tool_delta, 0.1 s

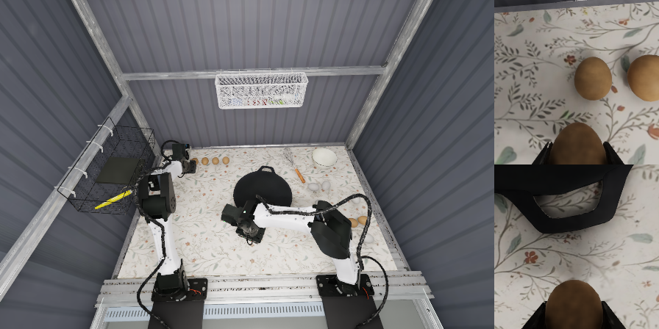R 3 835 316, 3 99 13, 91 3 -41, 41. L -326 835 687, -7 79 61, 100 8 2, 41. Camera 890, -1 77 64, 100 2 0

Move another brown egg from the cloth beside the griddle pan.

R495489509496504509497 L503489517502499498496
